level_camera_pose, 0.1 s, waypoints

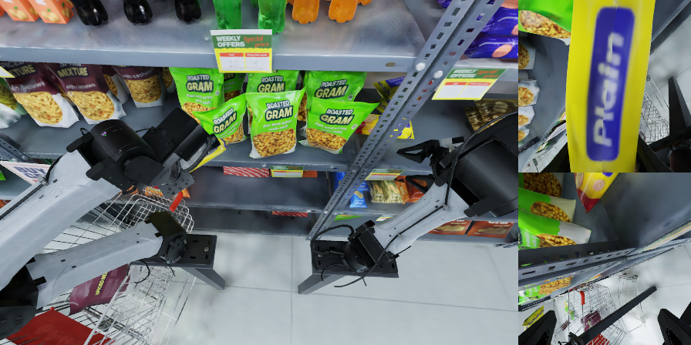R 393 541 345, -52 62 59, 50 78 -38, 94. L -195 474 292, -17 84 51, 52 52 -68, 54. Camera 651, 0 86 51, 100 0 0
R598635336448562559550578462094 L451618323483584551552552432054

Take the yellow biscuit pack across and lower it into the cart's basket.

R606635339447557562556579475095 L444618321469583546554555437044
